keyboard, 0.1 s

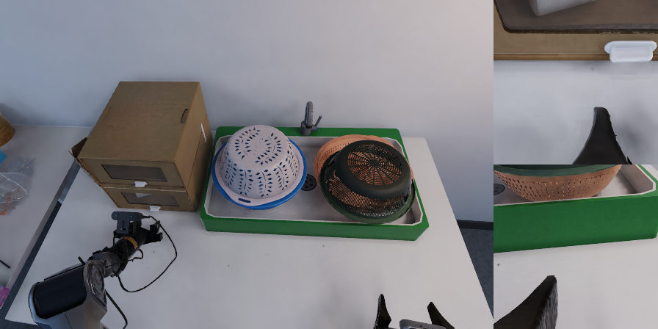R 315 748 155, 15 31 94, 99 1 -17, 100. L -372 852 426, 7 63 78, 99 2 -10, 56. Camera 889, -5 79 61, 100 6 0

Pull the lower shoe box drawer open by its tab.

L> x1
